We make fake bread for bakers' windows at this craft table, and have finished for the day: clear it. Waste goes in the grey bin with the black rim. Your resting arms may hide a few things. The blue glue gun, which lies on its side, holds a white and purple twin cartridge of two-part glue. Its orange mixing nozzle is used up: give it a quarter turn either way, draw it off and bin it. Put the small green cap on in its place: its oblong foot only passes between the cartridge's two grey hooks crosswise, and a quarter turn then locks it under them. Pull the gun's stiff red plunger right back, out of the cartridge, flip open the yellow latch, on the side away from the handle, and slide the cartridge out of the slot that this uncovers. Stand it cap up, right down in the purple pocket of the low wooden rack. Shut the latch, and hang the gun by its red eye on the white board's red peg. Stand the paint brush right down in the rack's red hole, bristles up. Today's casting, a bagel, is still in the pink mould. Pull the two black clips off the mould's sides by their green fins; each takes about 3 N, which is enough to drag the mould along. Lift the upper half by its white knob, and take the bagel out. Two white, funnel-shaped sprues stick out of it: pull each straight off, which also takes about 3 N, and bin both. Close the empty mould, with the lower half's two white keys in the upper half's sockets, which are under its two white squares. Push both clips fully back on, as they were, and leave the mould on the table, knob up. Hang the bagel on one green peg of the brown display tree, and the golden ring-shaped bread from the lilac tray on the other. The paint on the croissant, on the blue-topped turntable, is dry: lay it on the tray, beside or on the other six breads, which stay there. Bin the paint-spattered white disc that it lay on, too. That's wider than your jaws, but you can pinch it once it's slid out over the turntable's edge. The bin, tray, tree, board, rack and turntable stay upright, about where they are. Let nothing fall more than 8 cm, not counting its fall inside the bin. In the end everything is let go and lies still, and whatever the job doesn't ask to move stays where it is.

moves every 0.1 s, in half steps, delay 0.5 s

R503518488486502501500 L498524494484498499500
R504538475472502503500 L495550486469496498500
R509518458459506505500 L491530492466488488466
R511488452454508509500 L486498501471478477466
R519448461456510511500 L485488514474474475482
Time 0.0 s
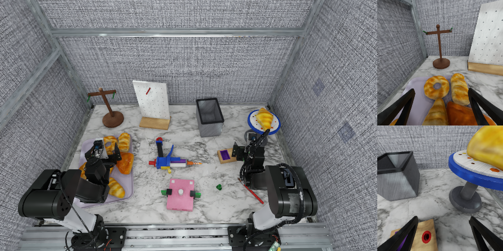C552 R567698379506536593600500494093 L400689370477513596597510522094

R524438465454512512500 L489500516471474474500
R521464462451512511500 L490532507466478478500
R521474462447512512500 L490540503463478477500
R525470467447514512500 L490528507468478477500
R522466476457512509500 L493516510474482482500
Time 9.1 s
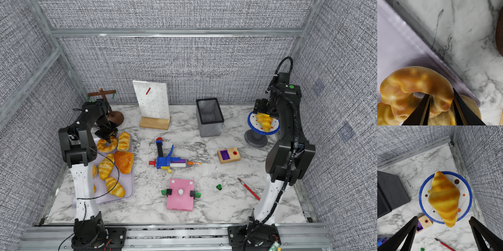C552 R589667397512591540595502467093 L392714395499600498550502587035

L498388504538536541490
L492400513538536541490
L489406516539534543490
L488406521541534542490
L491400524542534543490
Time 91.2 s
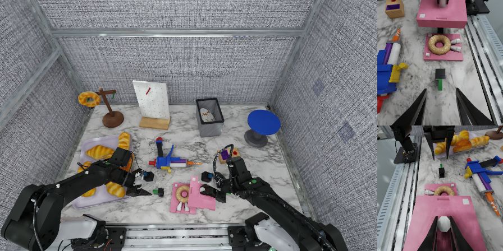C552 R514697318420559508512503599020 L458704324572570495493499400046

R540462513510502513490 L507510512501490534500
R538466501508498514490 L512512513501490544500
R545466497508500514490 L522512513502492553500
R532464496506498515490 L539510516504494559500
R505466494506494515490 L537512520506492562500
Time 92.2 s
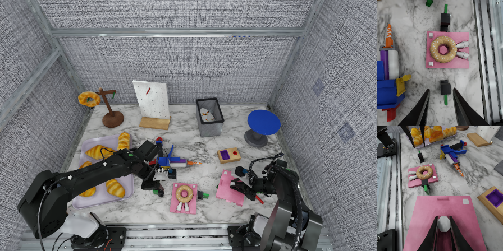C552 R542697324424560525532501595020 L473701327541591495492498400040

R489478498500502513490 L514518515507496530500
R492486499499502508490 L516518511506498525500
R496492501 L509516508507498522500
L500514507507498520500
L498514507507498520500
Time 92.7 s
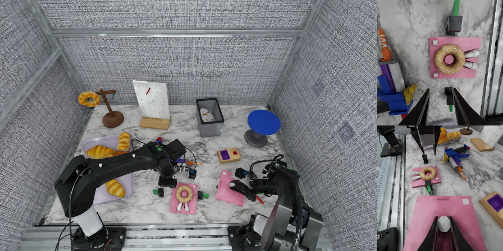C552 R541695323422557524529499596020 L483702330519598496492497400040

L499516506507496522500
L500518507507496522500
L500518507508496524500
L495518506507496522500
L491514504507498520500
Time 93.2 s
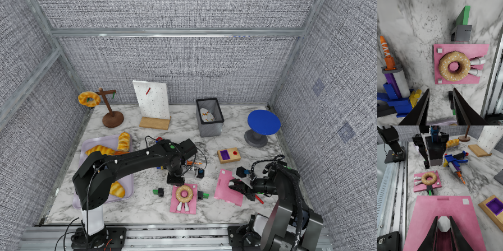C552 R540693323420554525529500596020 L489703332512599497491498400040

L487512502506498518500
L484510502506498515500
L485510504507498512500
L485510504507498512500
L487512502506498511500
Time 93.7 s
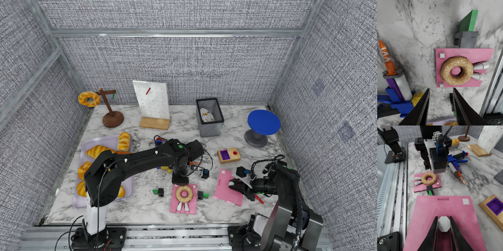C552 R540693323419554525530501595020 L492705332506600498491498400040

L488510501504498509500
L490508500503498508500
L493506500
L494504499
L496504498
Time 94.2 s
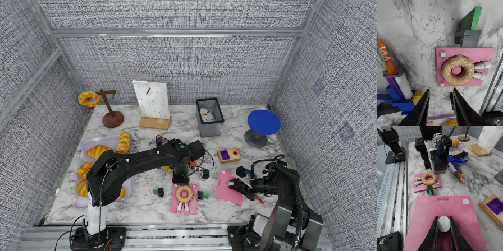C552 R540693323419554525530501595020 L491705333503600499491499400040

L498502497
L498502497
hold
hold
hold
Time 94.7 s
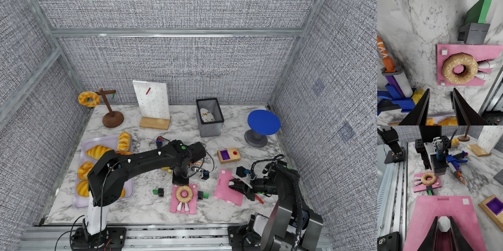C552 R540693323420554525530501595020 L490706333499600501492501400040

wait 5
L512502493
L524506485500502497500
L527520483
L525532487
L518536494499498498500
L513536500
L512530503
L512526503
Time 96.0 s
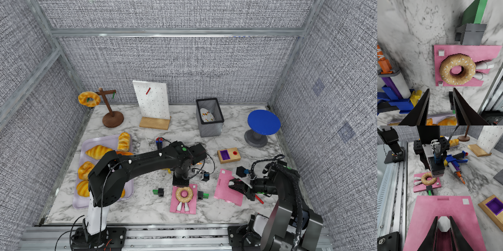C552 R540693323420554525530501595020 L491706330499600500491500400040

L512524503
L512518503
L511518502
L511518502
L510520503
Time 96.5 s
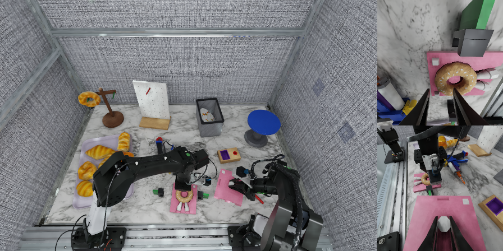C552 R540693323420554525530501595020 L492713329498600499491499400040

L510516503
L510510503
L510506503
L508504501
L508504501
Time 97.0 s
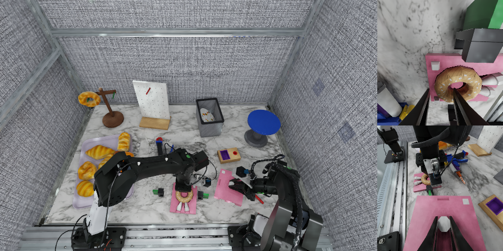C552 R540693323420554525530501595020 L492715329498600500491500400040

L506504501
L504504499499500498460
L503502498499500498460
L502502499499500498475
L502502499499500498475
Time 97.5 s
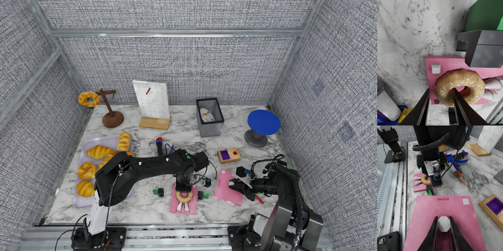C552 R540693323420554525530501595020 L493716330499600500491500400040

L502502499499500498475
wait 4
L502496499
L502492499
L499486498
L498482497
L494464495497500502490
L490446493
L501424502498496497490
L516406511502494486490
L527406530506484471490
L527410543509476461490
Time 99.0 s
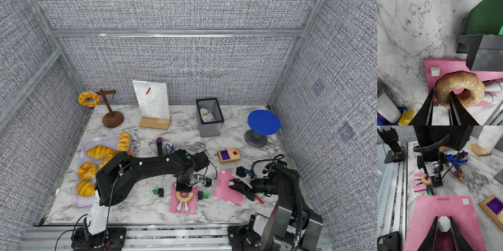C552 R540693323420554525530501595020 L493717329499600500491500400025

L521420555508470454490
L519432563509464451490
L515442561509464451490
L521444562507464450490
L526440565511464447490
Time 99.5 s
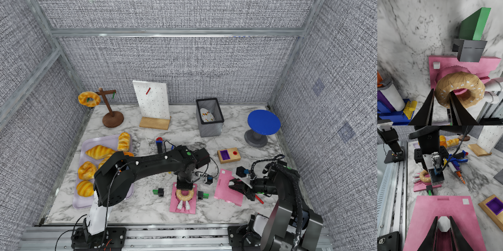C552 R540693323420554525530501595020 L495708330504600499496499400025

L528434569513464443490
L528430571514464442490
L528426571514464442490
L529422576516464441490
L530418577518464440490
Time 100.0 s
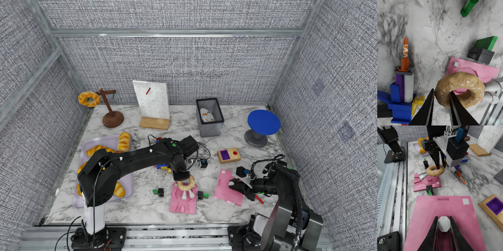C552 R540693323420554525530501595020 L494704340525597504519499402025

L527416577519464441490
L528412579520464440490
L527408580520464440490
L525404581522462439490
L524400582522462439490
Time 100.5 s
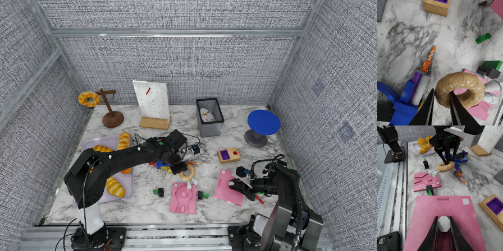C552 R540693323420554525530501595020 L493702350545588515542494409025

L521396582524462438490
R485502524503506498490 L518392584526462438490
R470504547505510496490 L516390585526462438490
R445504536504506499490 L514390579527466443490
R434504522500504503490 L513392575529468449490
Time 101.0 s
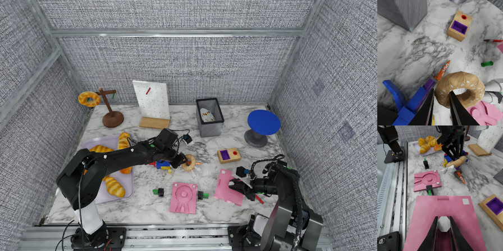C552 R540693323420554525530501595020 L493700360558576530561484422025

R429504508498500504490 L508400568527470453490
R448500511 L506412558524476462490
R450502507500500503490 L503418558524476465490
R444502499500494503490 L498426558522476466490
R432506486502486503490 L497432560521474465490
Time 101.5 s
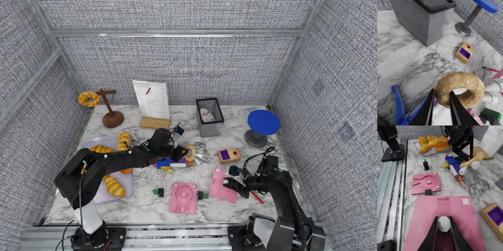C552 R531693324420555522525497597020 L494696369566559546571470436025

R448502494505490504490 L497438552519476469490
R446500505508494504490 L494434559520472463490
R441496511510494503490 L493426565521466457490
R449494515512496503490 L494428559523472463490
R461492524512502506490 L491428562522468459490
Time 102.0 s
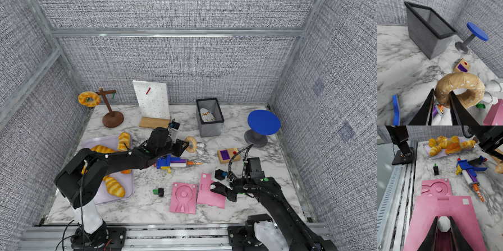C552 R518695317417555509513504599020 L495691375568547556573461444025

R469492533514506505490 L490424564524464455490
R477490532514508505490 L491426569523460453490
R481486529515506506490 L493428568523462453490
R488484531515506506490 L495422554523470461490
R490486530515506506490 L499412553524474462490
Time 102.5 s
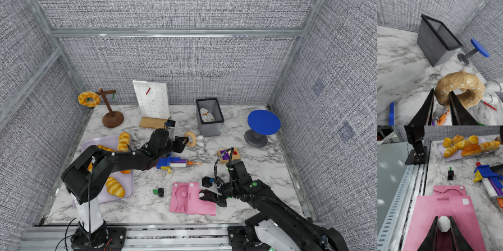C552 R508697312417556499503507600020 L494690381564538566575451456025

R490486527515504506490 L505402551528478464490
R490484527515504506490 L511404549528480467490
R492486523515504506490 L511410542527482470490
R493488520512502506490 L509412538526484471490
R495490514511502504490 L507410540525482469490
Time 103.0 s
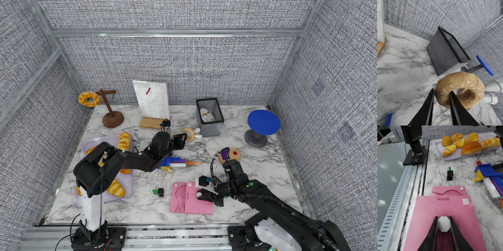C552 R507698313417557499504507600020 L492694388555531578574440471025

R497492510507500502490 L505408541525482469490
R499496506 L505410536524484472490
L503412528525488477490
L504416522525492479490
L505418521524494482490
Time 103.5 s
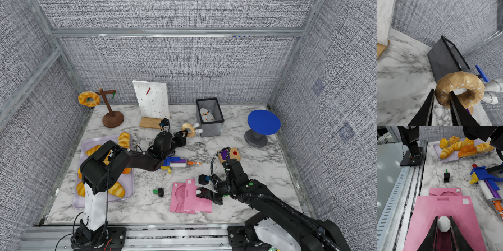C552 R506696315416555504506502600020 L493692393550524583571434477025

L507420520524496485490
L506422518524496485490
L506428515522496486490
L503446510517498490490
L501464504511500494490
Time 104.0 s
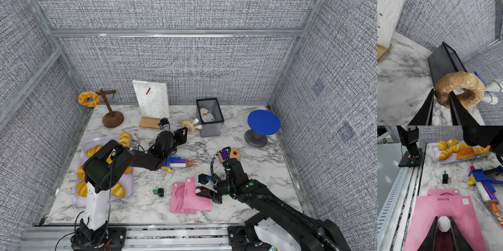C552 R505696316416554504506501600020 L492691395547521586569430479025

L500480500506500498490
L500490500
L500492500
L500494500
L500494500
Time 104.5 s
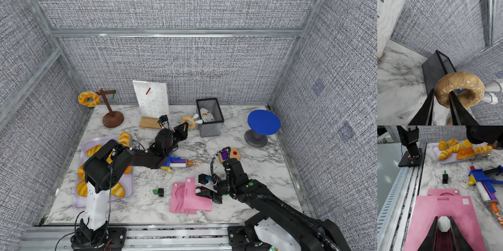C552 R505696316416554504506501600020 L493683398546511588565428475025

L502494499
L502494499
L500496500
hold
hold
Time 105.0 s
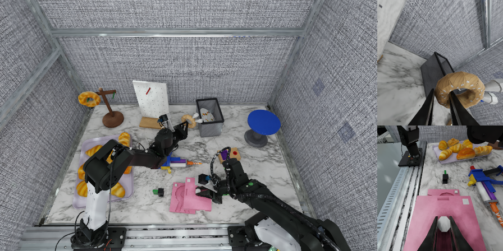C552 R506696316416554504506501600020 L493682398546509588565429474025

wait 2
R478490517504508505490
R457482532508514507490
R438486531506512505490
R432488526505510504490
R431490521504508505490
R433488520506506505490
R452496523508508507490
R469504525509510508490
R485510526509510508490
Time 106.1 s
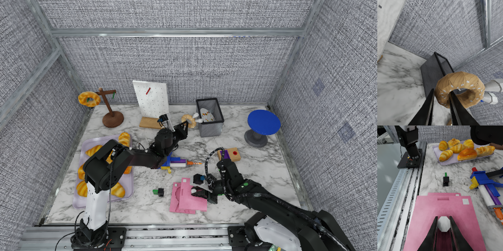C552 R499698316417555503505503600020 L493682398546509588565429474025

R491520519508508507490
R500530510506508505490
R503532508505508504490
R502520509506506505490
R498504511506506505490
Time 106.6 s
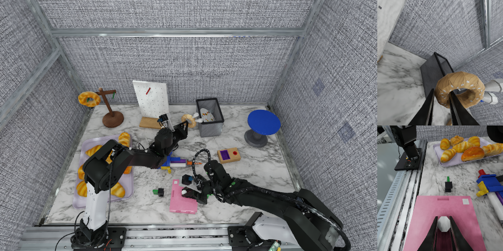C552 R490700317417555502505503600020 L493682398546509588565429474025

R498496511508506507490
R500494510506506505490
R502498509505506504490
R503500508504506502490
R502500506504506502490
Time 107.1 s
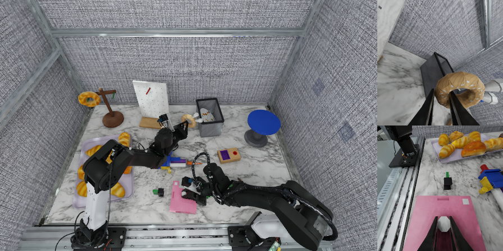C552 R491706317417556503505503600020 L493682398546509588565429474025

R501504504
R501506504
R500510503
R498514501
R498516501
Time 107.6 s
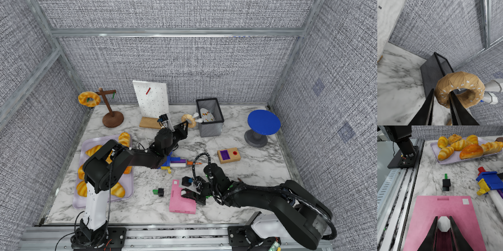C552 R491706318416554505507501600020 L493682398546509588565429474025

R498516501
R498514501
R500516500
R500514497
R502508499
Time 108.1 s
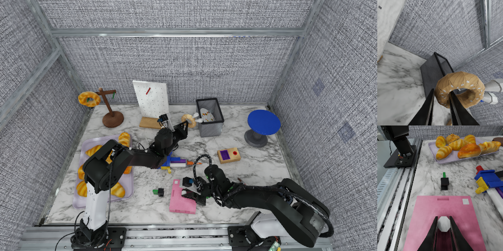C552 R491708318416554507508500600020 L493682398546509588565429474025

R502506499
R502506499
R500506497
R500506497
R502506499
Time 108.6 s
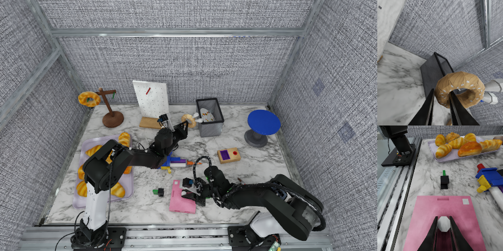C552 R491709318416553507508500600020 L493682398546509588565429474025

R502506499
R500506497
R502506499
R502506499
R503506498
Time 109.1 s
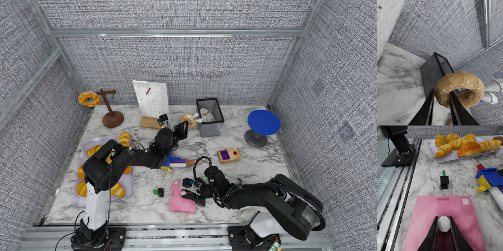C552 R491709318415553507509500600020 L493682398546509588565429474025

R503506498
R503506498
R503506498
R503506498
R503506498
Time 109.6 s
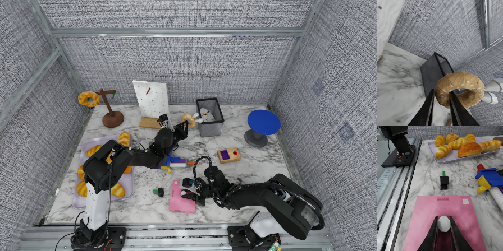C552 R490709318415553507509500600020 L493682398546509588565429474025

R503506498
R503506498
R502504499
R502504499
R502504499
R502504499
R502504499
R502504499
R502504499499498498537
R502504499499498498537
R502502499497500500529
R498494501
R497490502
R497490502
R497490502
R517500482488496494500
R537510460479492485500
R541514452478488484500
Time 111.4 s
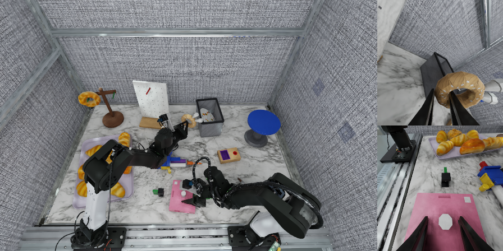C552 R491711318417555506507499600055 L493682398546509588565429474025

R552478469483492490500
R563446488488496494500
R549410526494502499500
R527394547497502500500
R517406557491502494500
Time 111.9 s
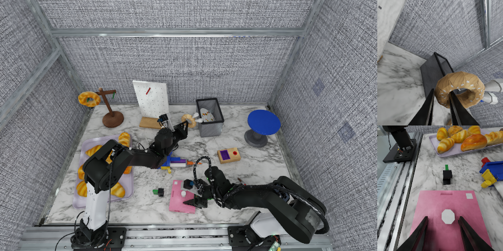C552 R494711315418558503507504600056 L493682398546509588565429474025

R520418560486504491500
R523424565483506490487
R524426567483508490487
R524426569483508490492
R522428571481508491500
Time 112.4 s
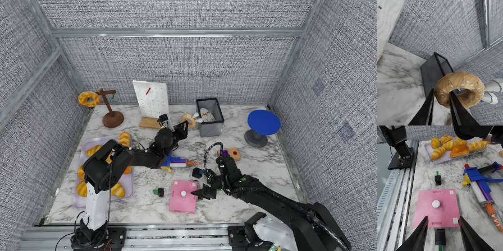C552 R502693326419557510514502599056 L493682398546509588565429474025

R523432575481510491500
R526436575481510491500
R527442577481512491500
R528446581482514489500
R525456574483512490500
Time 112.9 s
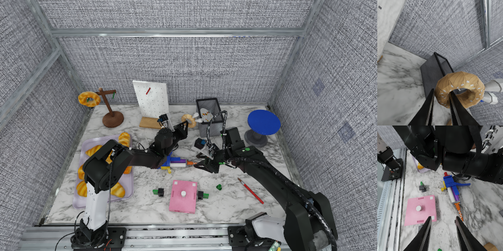C552 R505675346423562516525506597043 L493682398546509588565429474025

R524466567486512491500
R522474561486510491500
R519486539488508491500
R515488541492508493500
R516492538492508493500
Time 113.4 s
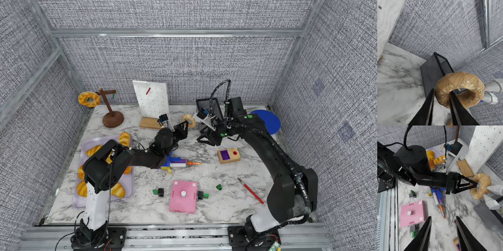C552 R509660367427566521535509593043 L493682398546509588565429474025

R516486548495508496500
R515490546495508496500
R515498526493506498500
R510506520492504496500
R506510518492504496500
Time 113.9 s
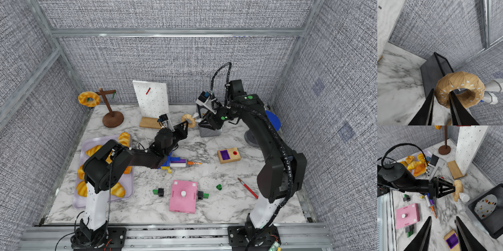C552 R511655379431568523540510591043 L493682398546509588565429474025

R504510522492504496500
R504512519492506496500
R505510514493504498500
R502512506493504498500
R495514504494502499500
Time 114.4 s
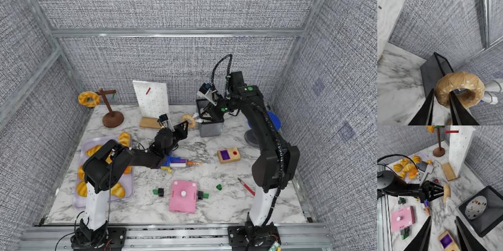C552 R512652386432569526543509590043 L493682398546509588565429474025

R491516504494500499500
R491516504
R494516505
R495512504
R495510504
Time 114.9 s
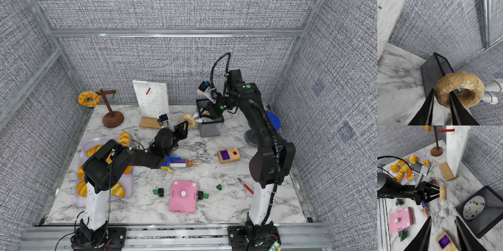C552 R512653389433570526545509589043 L493682398546509588565429474025

R494510502
R494510502
R494508502
R497506502
hold
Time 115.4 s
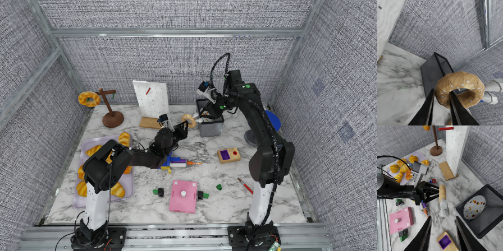C552 R512654389434570526545510589043 L493682398546509588565429474025

hold
R500494500
R500494500
R500496500
hold
hold
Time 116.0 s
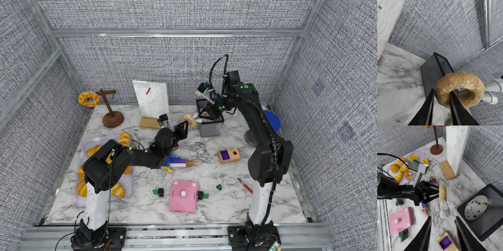C552 R511656390434571524545512588043 L493682398546509588565429474025

hold
R489510506501500502500
R479520515504500502500
R470532517
R466546515498498501500
R474544515
R479538515
R490528510
